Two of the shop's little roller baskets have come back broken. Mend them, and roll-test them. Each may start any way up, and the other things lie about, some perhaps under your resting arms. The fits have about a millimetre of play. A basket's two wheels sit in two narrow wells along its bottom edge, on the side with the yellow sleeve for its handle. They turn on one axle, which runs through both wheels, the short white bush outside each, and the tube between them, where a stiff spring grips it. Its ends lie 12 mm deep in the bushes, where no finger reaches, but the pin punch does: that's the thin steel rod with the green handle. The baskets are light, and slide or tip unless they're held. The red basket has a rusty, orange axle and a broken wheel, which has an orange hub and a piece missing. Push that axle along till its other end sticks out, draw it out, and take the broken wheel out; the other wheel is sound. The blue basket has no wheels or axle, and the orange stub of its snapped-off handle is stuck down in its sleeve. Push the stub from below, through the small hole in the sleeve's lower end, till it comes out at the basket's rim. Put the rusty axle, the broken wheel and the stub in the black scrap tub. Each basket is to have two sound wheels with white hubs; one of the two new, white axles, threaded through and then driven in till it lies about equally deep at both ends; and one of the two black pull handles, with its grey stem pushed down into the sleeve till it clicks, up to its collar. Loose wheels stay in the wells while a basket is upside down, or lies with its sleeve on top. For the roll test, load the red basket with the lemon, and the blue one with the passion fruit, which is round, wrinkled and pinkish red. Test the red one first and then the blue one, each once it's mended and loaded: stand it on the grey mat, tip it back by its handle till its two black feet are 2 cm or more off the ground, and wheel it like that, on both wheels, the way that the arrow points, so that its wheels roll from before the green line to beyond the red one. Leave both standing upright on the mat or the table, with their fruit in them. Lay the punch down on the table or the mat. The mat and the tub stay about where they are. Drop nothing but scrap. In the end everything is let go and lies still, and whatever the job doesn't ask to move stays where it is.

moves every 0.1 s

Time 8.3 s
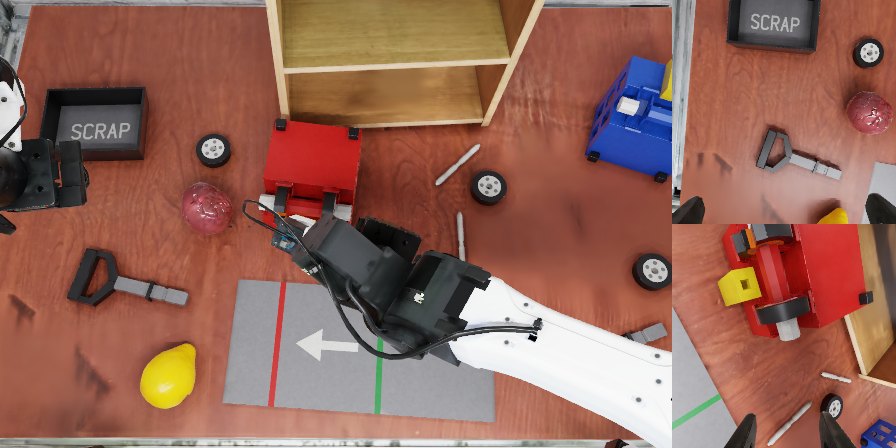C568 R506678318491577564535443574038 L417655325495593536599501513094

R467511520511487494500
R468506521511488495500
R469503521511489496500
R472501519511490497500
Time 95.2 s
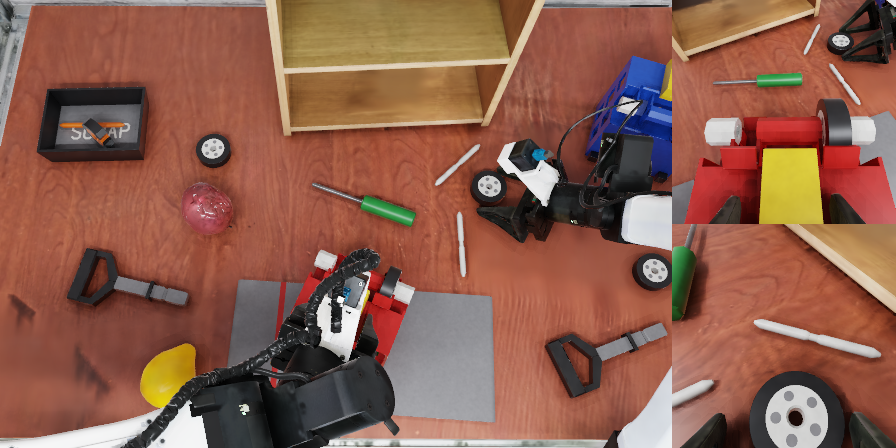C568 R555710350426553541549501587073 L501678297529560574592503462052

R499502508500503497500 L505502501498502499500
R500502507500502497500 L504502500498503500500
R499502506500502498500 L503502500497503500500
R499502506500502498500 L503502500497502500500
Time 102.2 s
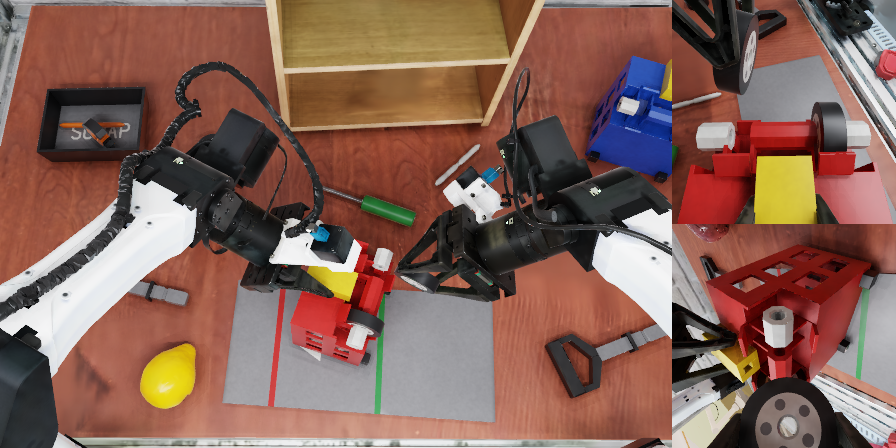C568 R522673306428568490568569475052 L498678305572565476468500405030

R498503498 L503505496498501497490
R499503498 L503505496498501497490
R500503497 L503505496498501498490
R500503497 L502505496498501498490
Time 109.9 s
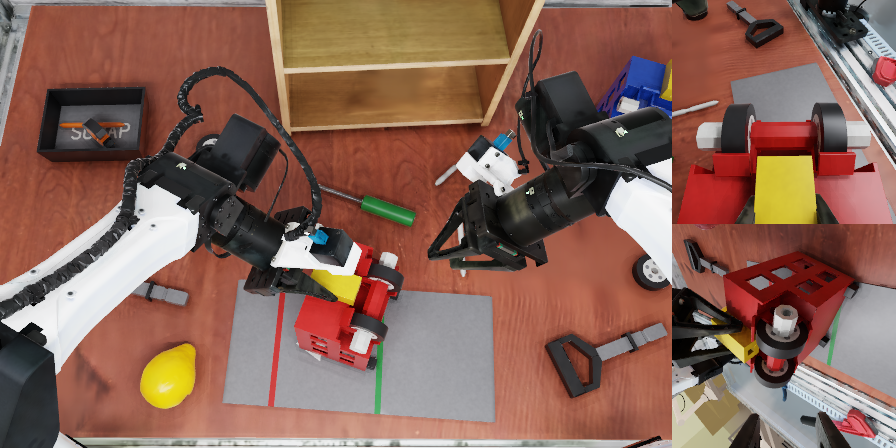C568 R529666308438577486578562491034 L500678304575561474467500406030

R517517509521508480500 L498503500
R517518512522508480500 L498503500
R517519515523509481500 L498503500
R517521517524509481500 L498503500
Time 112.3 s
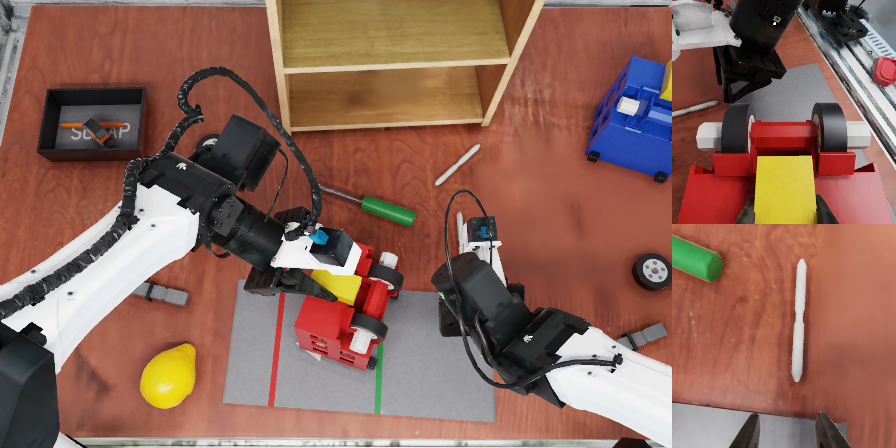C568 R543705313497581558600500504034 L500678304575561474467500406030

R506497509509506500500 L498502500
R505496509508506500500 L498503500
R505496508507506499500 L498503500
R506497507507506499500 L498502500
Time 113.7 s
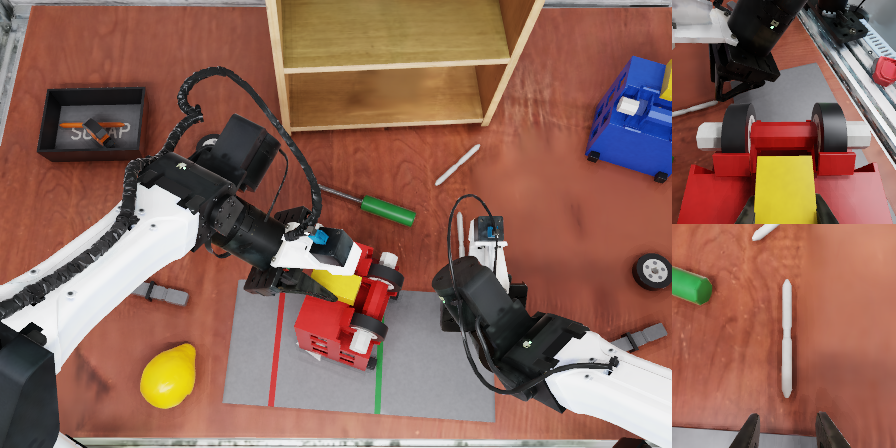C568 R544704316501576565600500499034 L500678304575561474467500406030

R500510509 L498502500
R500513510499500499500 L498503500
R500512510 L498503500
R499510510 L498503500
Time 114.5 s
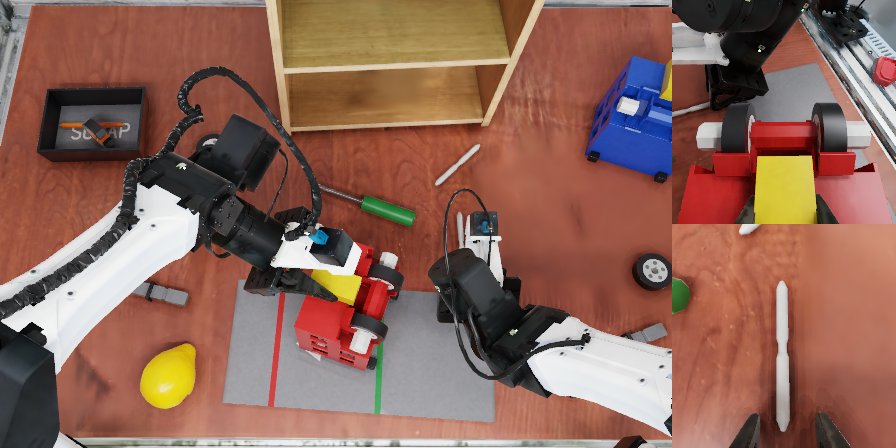C568 R545710320503576565600498497034 L500678304575561474467500406030

R497506508 L498503500
R496504507 L498502500
R496502505 L498502500
R496501504 L498503500
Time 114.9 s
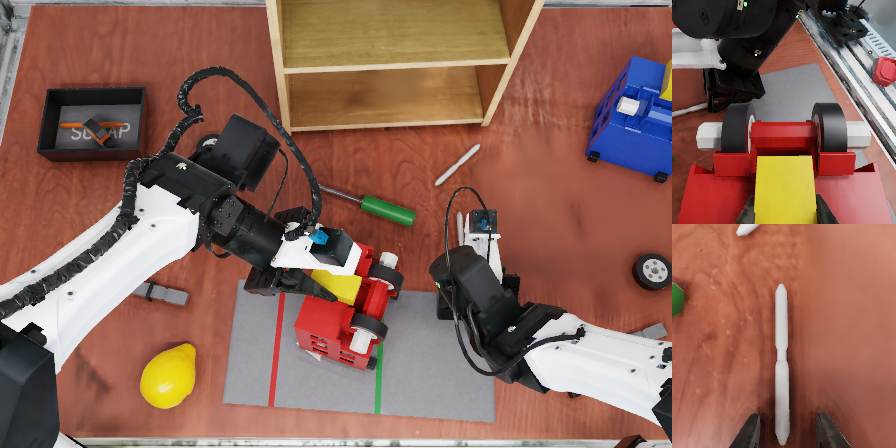C568 R545711321503576565600499497034 L500678304575561474467500406030

R496501503 L498503500
R496501502 L498502500
R497501502 L498502500
R497500502 L498502500
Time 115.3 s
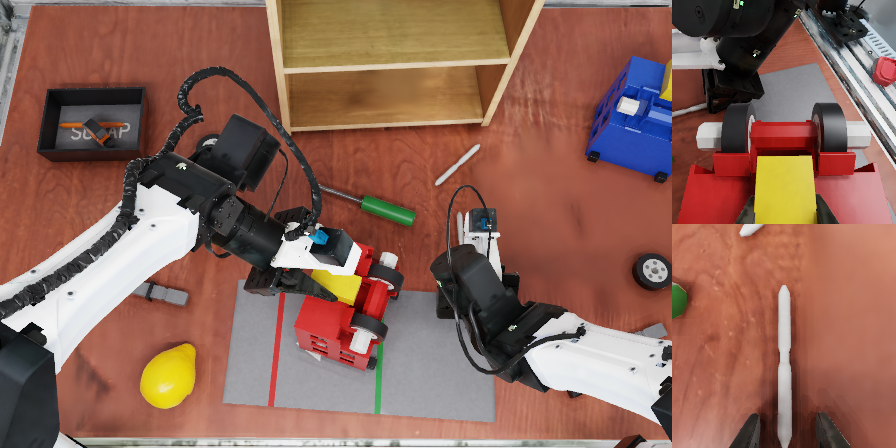C568 R545711321502576565600499498034 L500678304575561474467500406030

R497500501 L498503500
R498500500 L498503500
L498502500
L498502500
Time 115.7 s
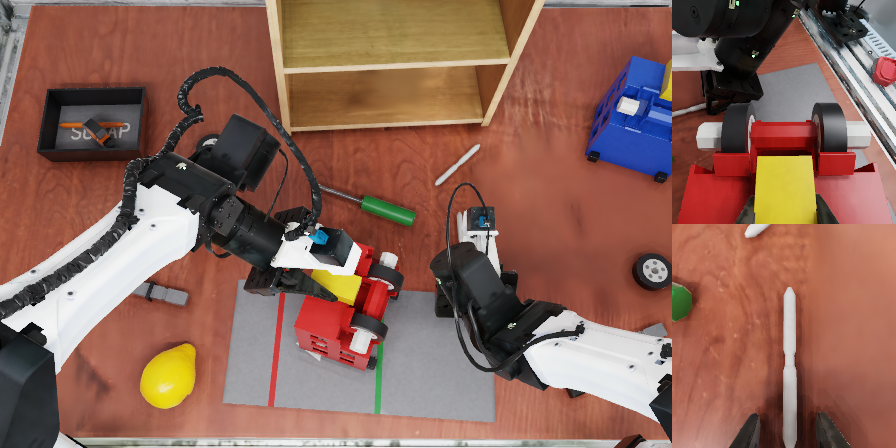C568 R544711322501576565600500499034 L500678304575561474467500406030

L498502500
L498503500
R501500500500501500466 L499488500
R501500500500501500466 L499472500
R501500500500501500487 L499469501
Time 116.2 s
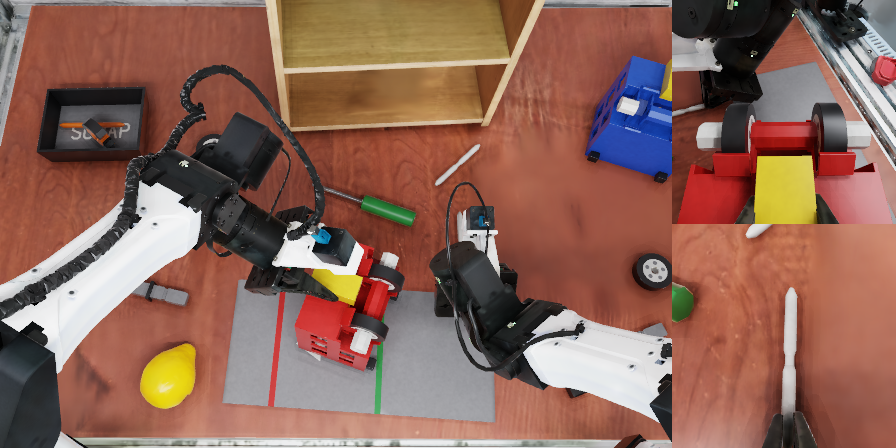C568 R544711322501576564600500499007 L500678304573563473466499406030

R501501499500501500493 L498464499500494499490
R501501499500501500493 L500461500502487496490
R501501499500501499493 L501461500503480494490
L501463500505475494490
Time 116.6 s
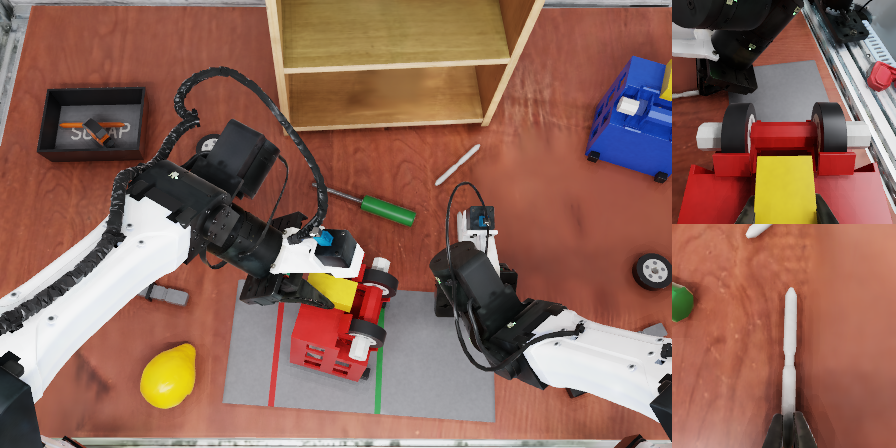C568 R544711322501576564600500499007 L498676301572566478477493403030

R502488500500500500493 L504463505507472492490
R502475500 L507464510508471491490
R504470495500492500493 L508464515509469491490
R503466494502484501493 L508464517509468491490
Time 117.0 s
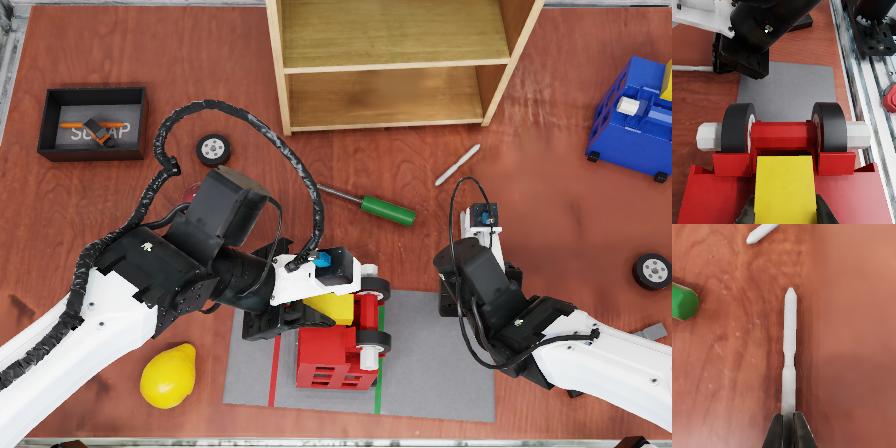C568 R545706321500577564600500501007 L498676296573568496501493400030

R503472491502477501493 L507464519510467491490
R503482486501473499493 L506464520510466491490
R503490482499470498493 L505463522510465491490
R501490482499468498493 L504463523510464491490
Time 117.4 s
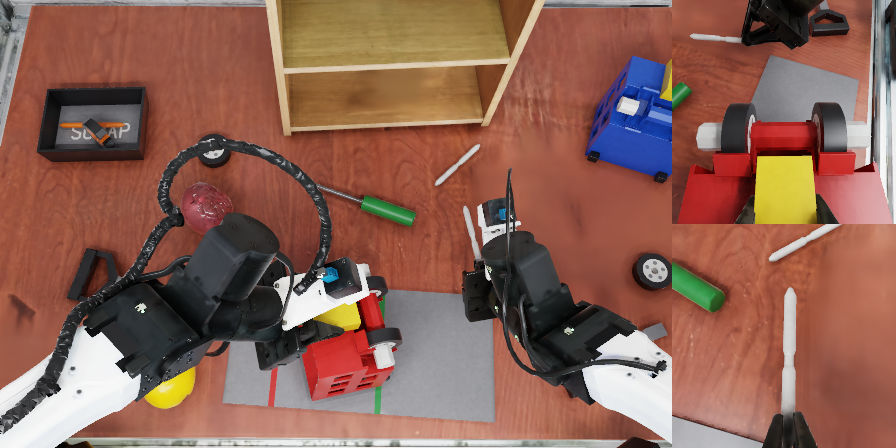C568 R548699319487577563598500521007 L499676294570570516526495404030

R499488483501467499493 L504463524510463490490
R496487482501467499493 L503463524510463490490
R496488480501466500493 L502463524510462490490
R496488480501466500493 L500463523510462489490
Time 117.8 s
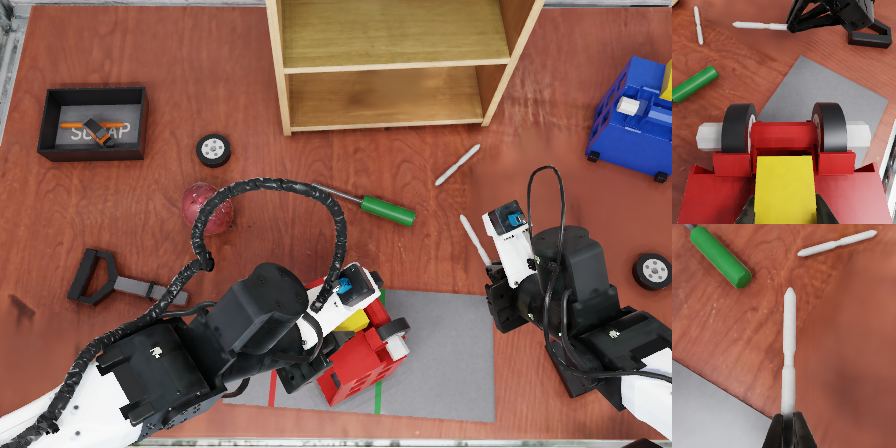C568 R551696315472578557590499545007 L501676293561571535550499414030

R496486481502466500493 L499463523510461489490
R493483482503465501493 L499462523510461488490
R492478484504465502493 L500462523510461489490
R492475485505465503493 L501462524511462490490
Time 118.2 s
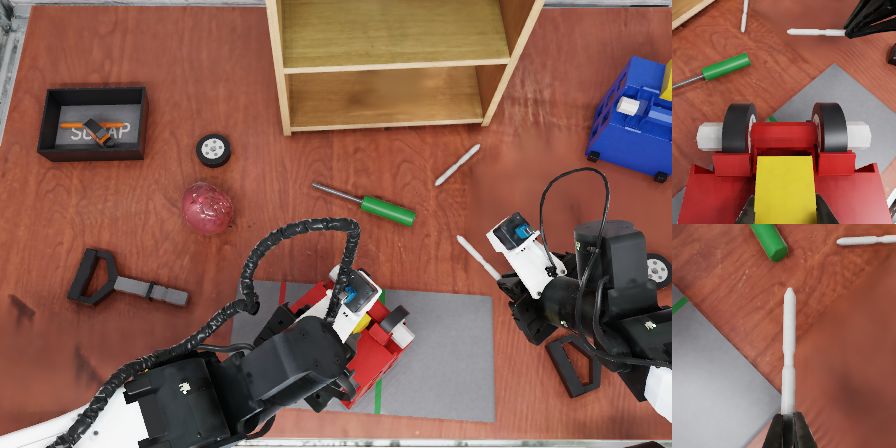C568 R553694311460580545575500566007 L502676292547571552573502432030

R493475484505465504493 L501463525511462490490
R493477481504465504493 L499465524510462490490
R493480480503465504493 L498466523510462490490
R493482478502465504493 L497467521510462491490
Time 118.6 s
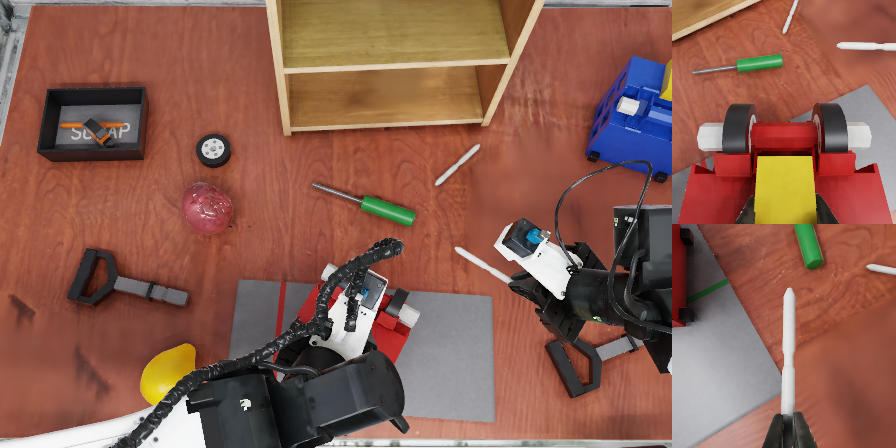C568 R554688308449579534554499584007 L504676293529570565589504456030

R494483477501465504493 L495474519510466491490
R495482476501466504493 L494480518510471491490
R494484476501470505493 L492488517509479492490
R493486478501475506493 L492494516509486494490
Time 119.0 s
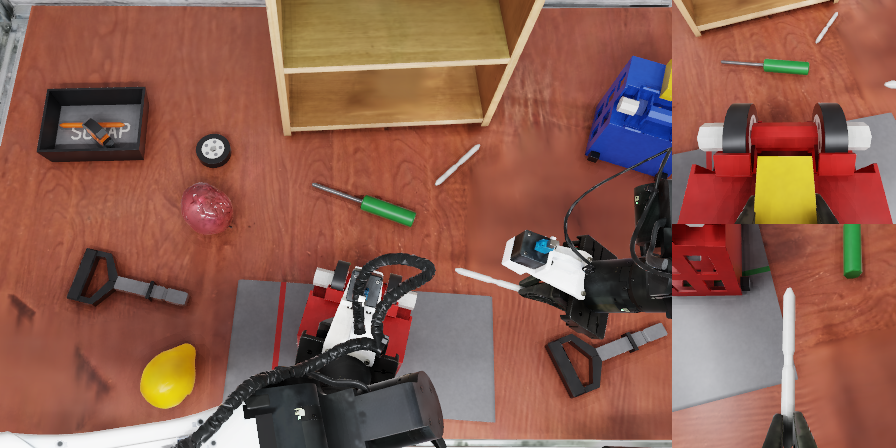C568 R556685304443580519529499596007 L504677294516567573597502477030

R492489480500481506493 L494495514508491496490
R487490486500487506493 L494496513507494497490
R483491491500492506493 L495497512505495499490
R481492494500495506493 L496498510504496499490
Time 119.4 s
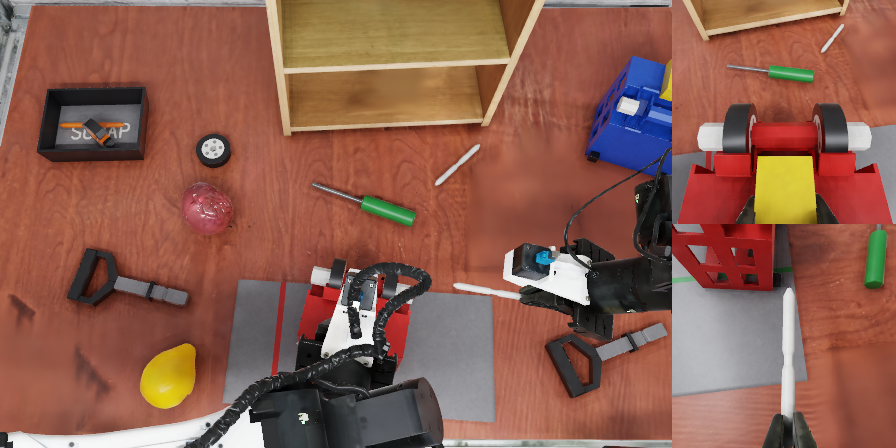C568 R555684302441580513519498598007 L504678294515563576598500480030

R480492496500497506493 L496498509503497499490
R481492498500498506493 L495499508502498500490
R482492499500499506493 L496500508
R483492499500499506493 L496502507
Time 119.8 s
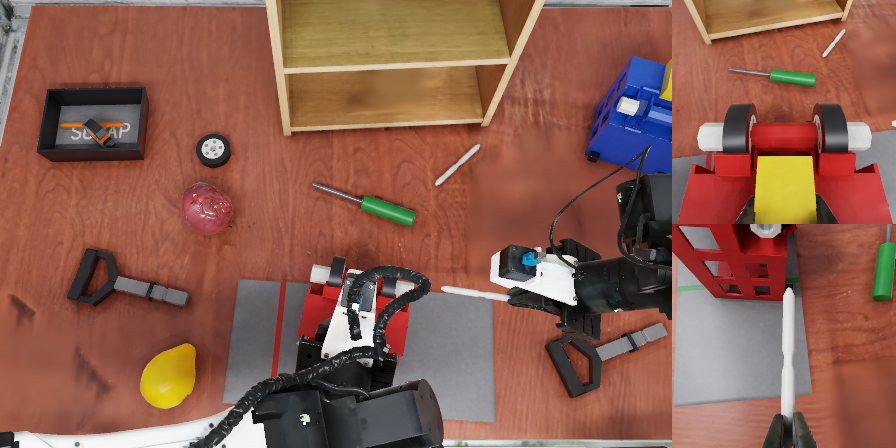C568 R551684302440580511516499599007 L504678295515561578598500481030

R485493498500500506493 L496502507
R488493498500500505493 L496501506
R490493497500499505493 L496501506
R492494496500499505493 L496501506
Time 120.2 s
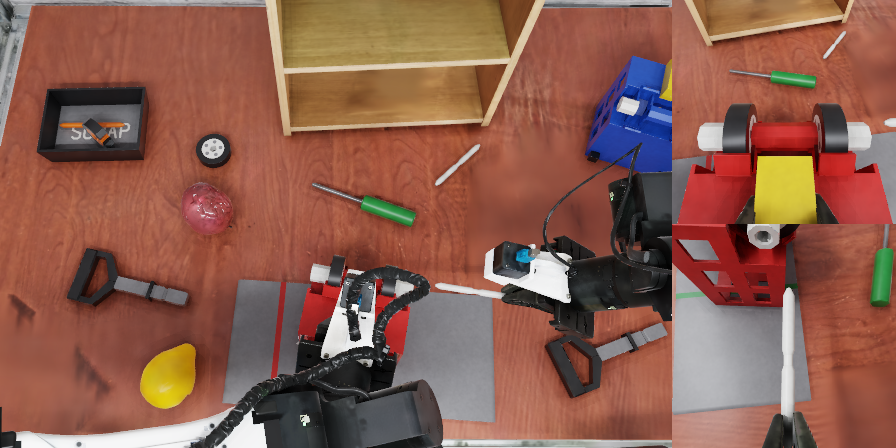C568 R550683302440579511517499598007 L504678295514560578598500482030

R492494496500499505493 L496501506
R492494496500499505493 L496501506
R492494495500498505493 L496501506
R493494495500498504493 L496501506
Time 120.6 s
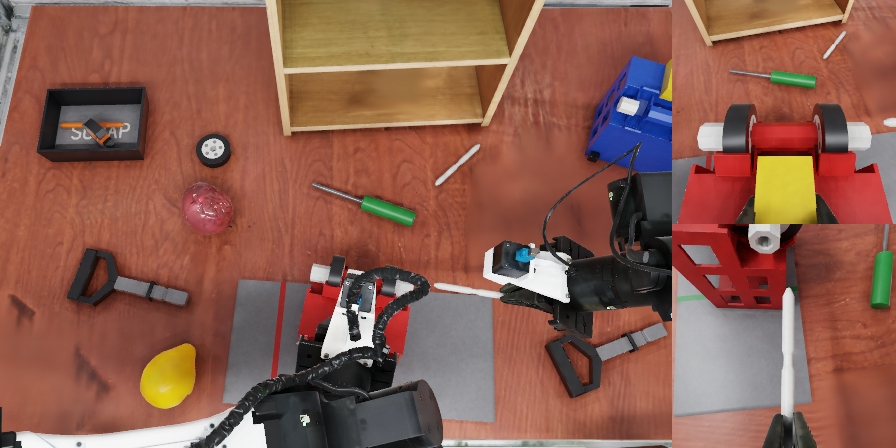C568 R549683302439578511517499598007 L504678295514560578598500482030

R494495496500499504493 L496501506
R497497497 L496501506
R498499497 L496501506
R500501498 L496501505
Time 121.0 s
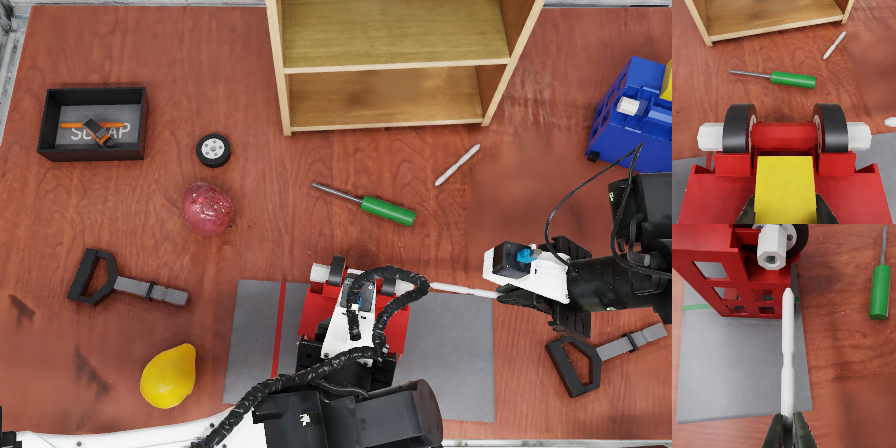C568 R548681302436576511516499599007 L504678295515560579598500482030

R501502498 L496501505
R501502498 L496501505
R501502498 L496501504
R501502498 L497501503
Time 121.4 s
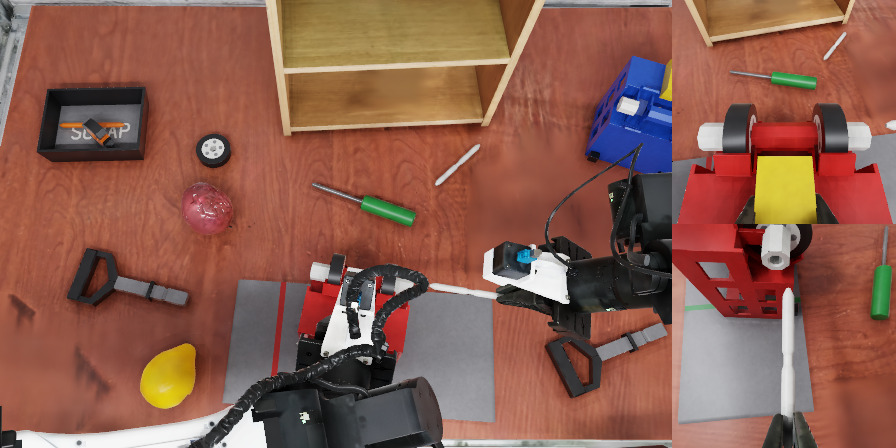C568 R548682302436576511516500599007 L504678296514560579598500482030

R501502499 L497501503
L496501503
L497501503
L497501502
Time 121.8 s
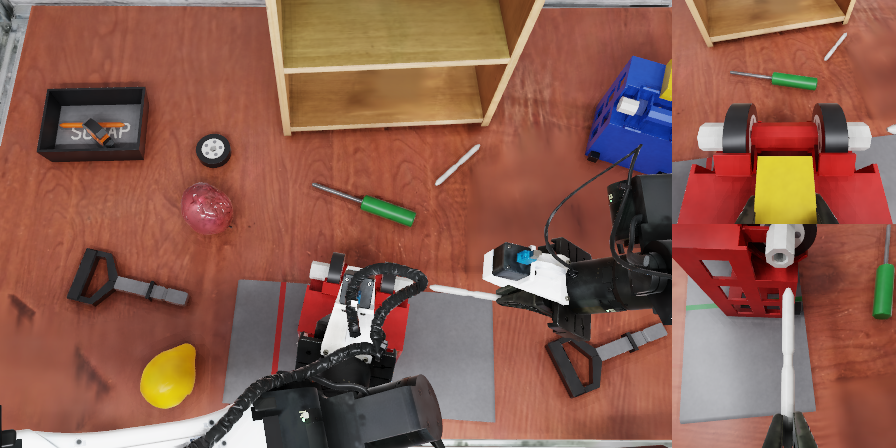C568 R548682301436576511516500599007 L504678296514560579598500482030

L497501502
L497501502
L497501501
L497501501
L497501501
L497501500
L497501500
L497501500
L497501500
L497501500
L498501500
L498501500
L498501500
L497501500
L497501500
R497499500 L498501500
R494497500500502500493 L498501500
R494497500 L498501500
R493497501 L498501500
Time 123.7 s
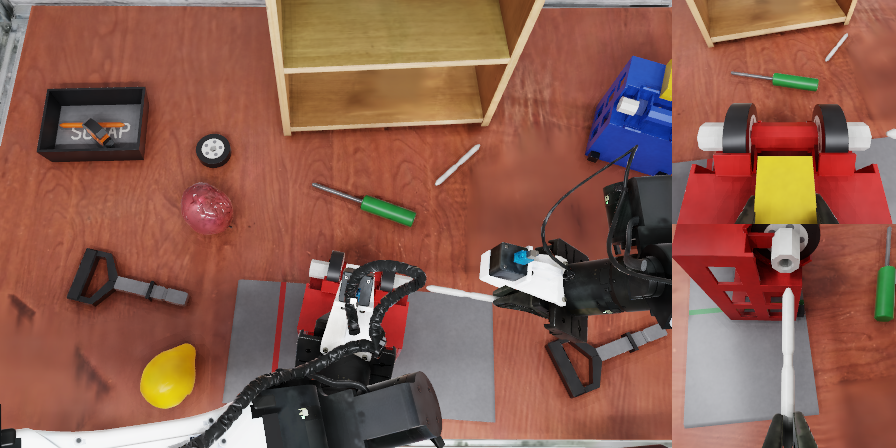C568 R546681301436576511518501598007 L504678297514560579598500482030

R493498502 L498501500
R494499502 L498501500
R493499502 L498501500
R492499502502499499493 L498501500
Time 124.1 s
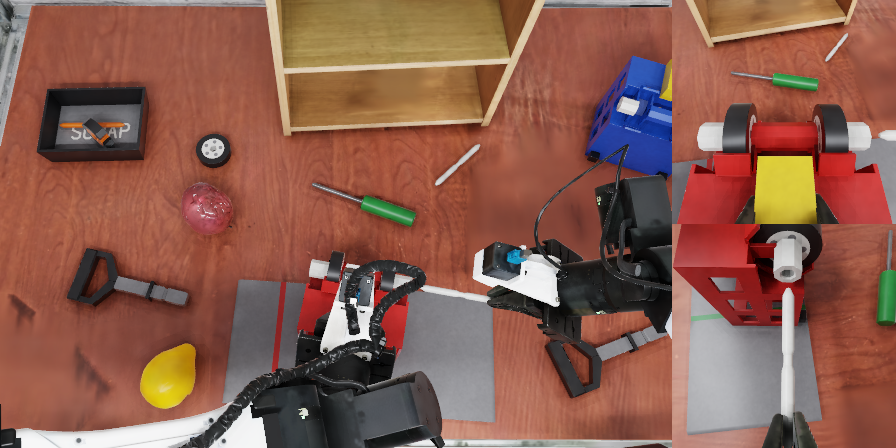C568 R544681301436576510518502598007 L504678297514560579598500482030

R493499502 L498501500
R496500503 L498501500
R499500504 L498501500
R499500504 L498501499
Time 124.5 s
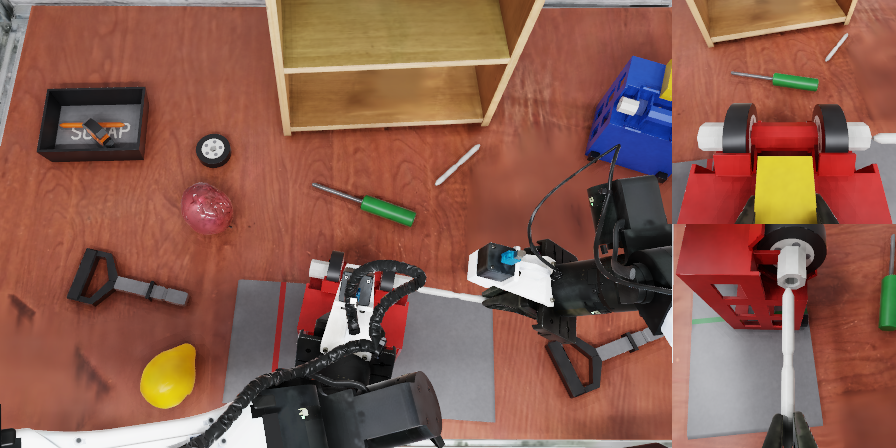C568 R543681300436576510517501598007 L504678297514560579598500482030

R499500503 L498501499
R499500503 L498501500
R499500502 L498501500
L498501499
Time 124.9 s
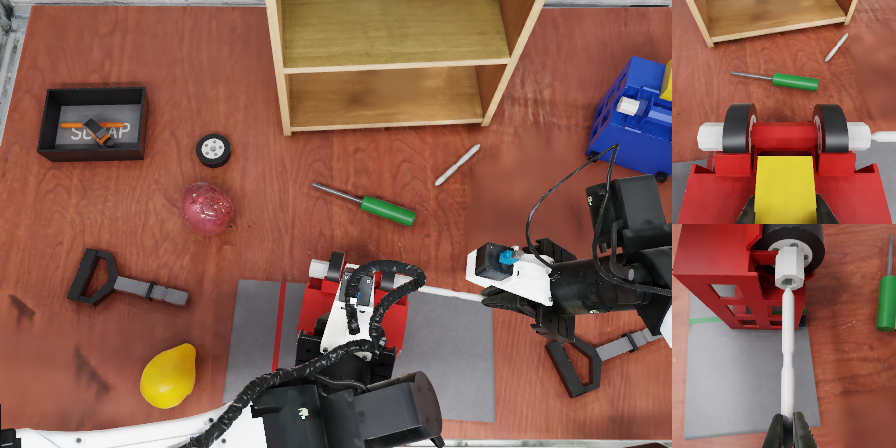C568 R543681301436576511517500599007 L504678297514560579598500482030

L498501499
L498501499
L498501499
hold
R499499501
R498499502500501500493
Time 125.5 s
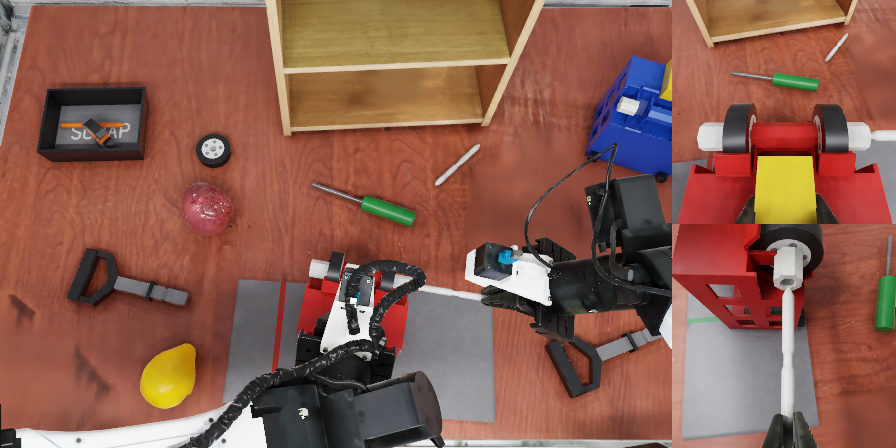C568 R543681301436576511517500599007 L504678297514560579598500482030

R497499502
R496499502
R497499504500502500493
R497499506
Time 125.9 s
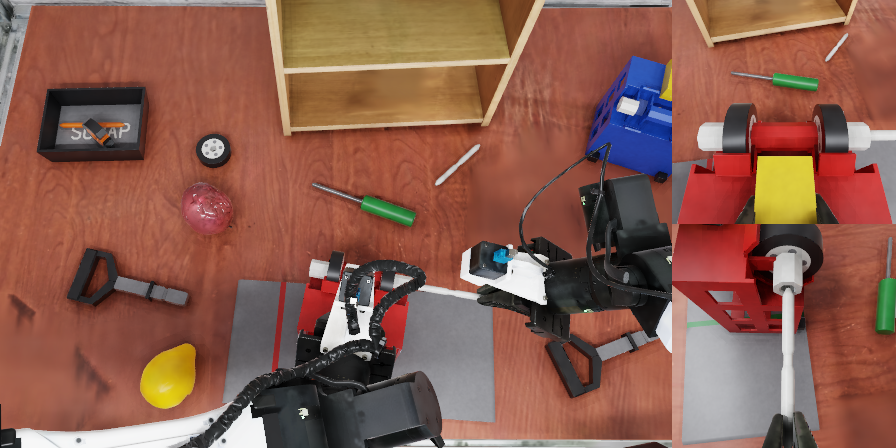C568 R542681301437576512518500598007 L504678297514560579598500482030

R492499506
R487499506
R483499506
R483500508
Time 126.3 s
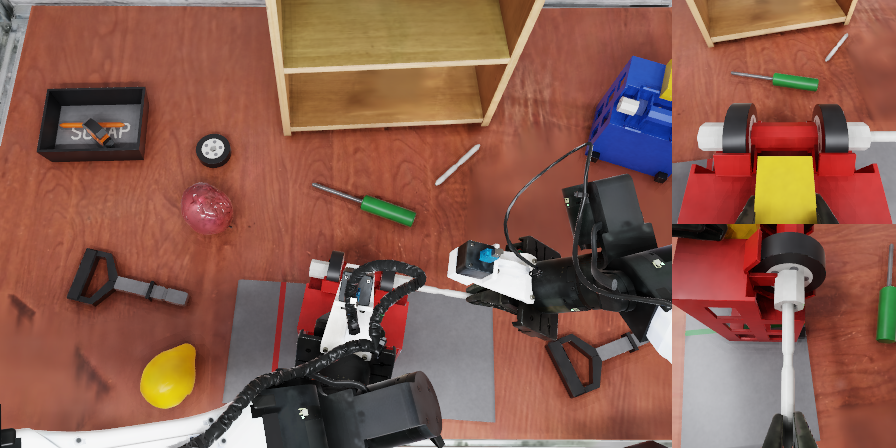C568 R538681302437577512518499598007 L504678297514560579598500482030

R488500507
R489500507
R489499506
R488500507500500501493
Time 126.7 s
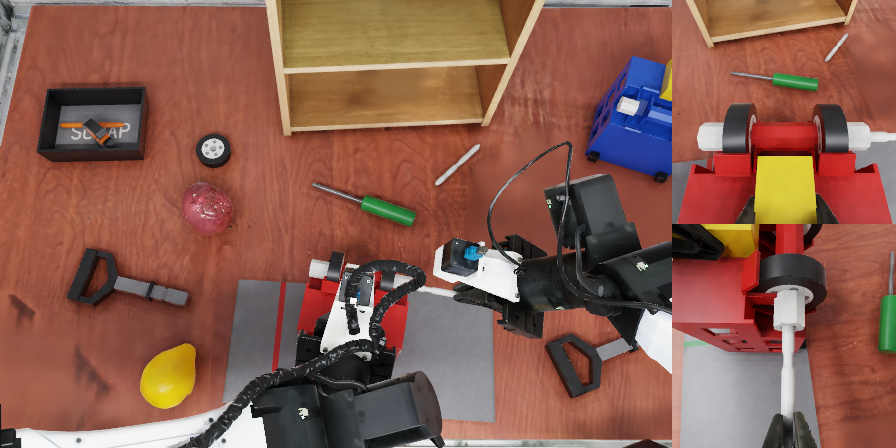C568 R534681302437577512518499598007 L504678297514560579598500482030

R491499506
R492499506
R491499505
R489499505
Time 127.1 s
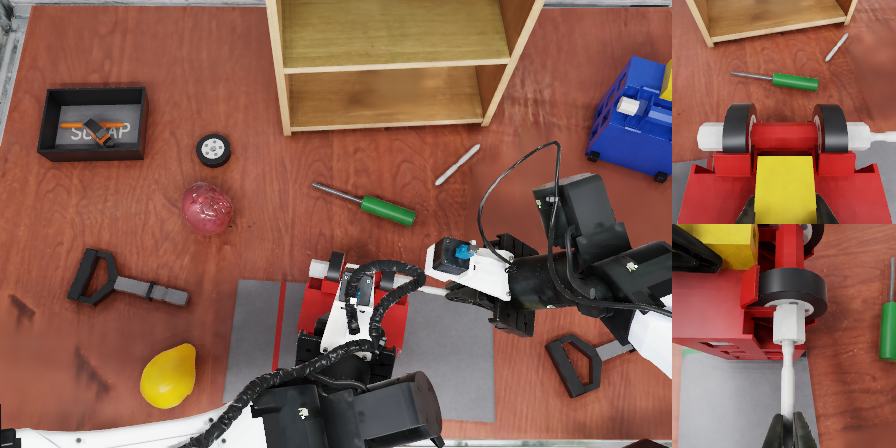C568 R532681303436576512518499598007 L504678297514560579598500482030

R489499505499499500493
R492499504
R495499503
R497499503
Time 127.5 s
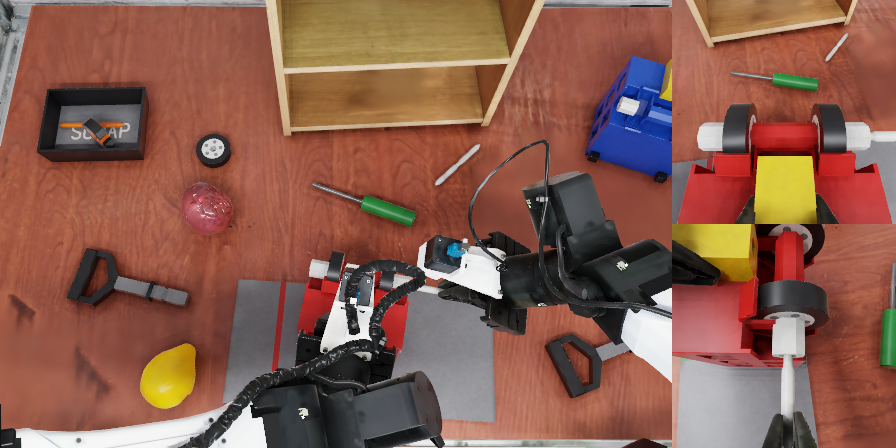C568 R530681303436576512518499598007 L504678297514560579598500482030

R498499503
R498498502
R498498503
R498499502
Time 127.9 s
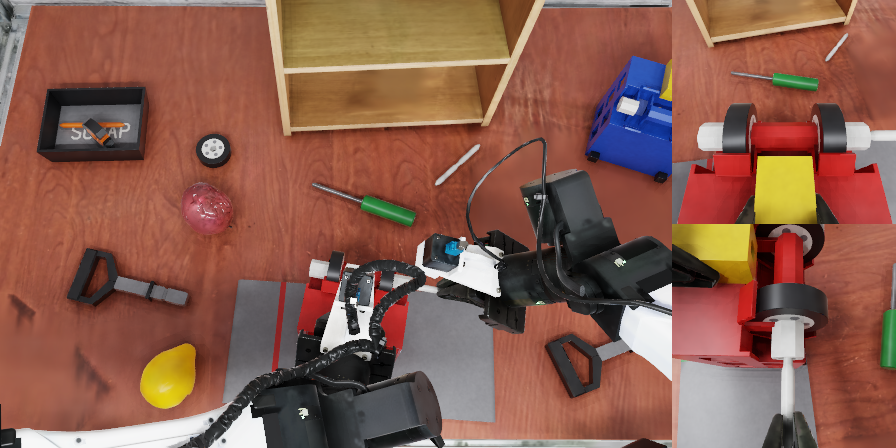C568 R530681303436576511518500598007 L504678297514560579598500482030

R499499502
hold
hold
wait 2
R500499501501500501514
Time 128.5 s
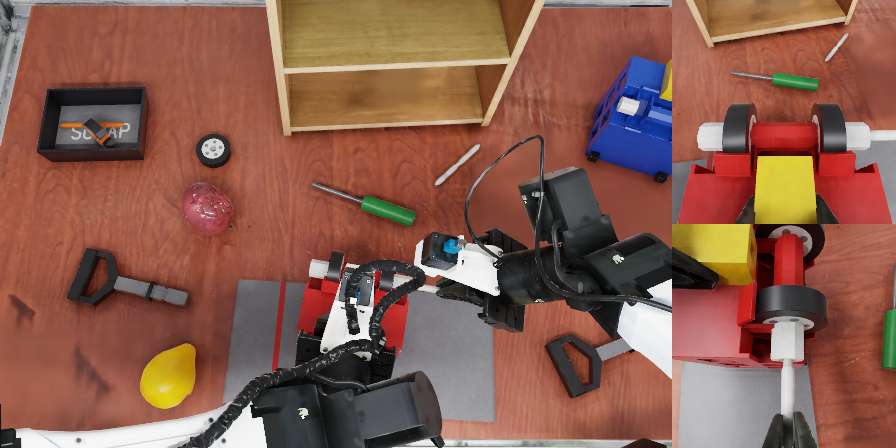C568 R530681304437577511517501598008 L504678297514560579598500482030

R500499501501500501512
R500499501501500501510
hold
hold
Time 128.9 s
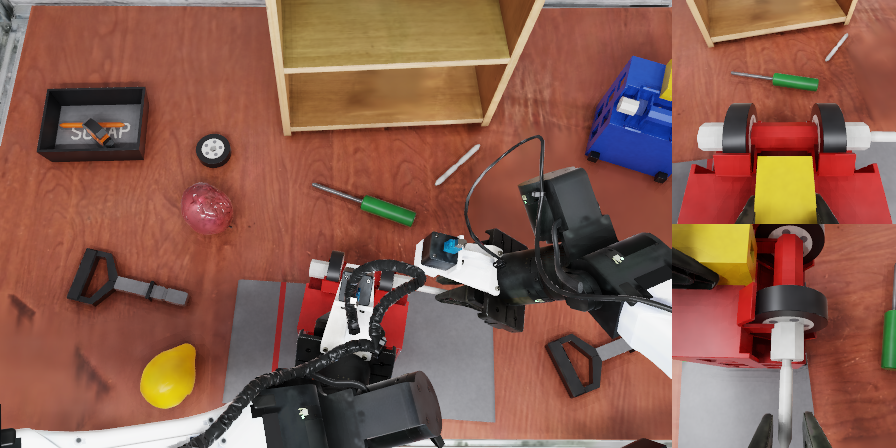C568 R530681304436577511517501598019 L504678297514560579598500482030

hold
R502501499502500506500
R505502498502501512500
R507504495503501517500
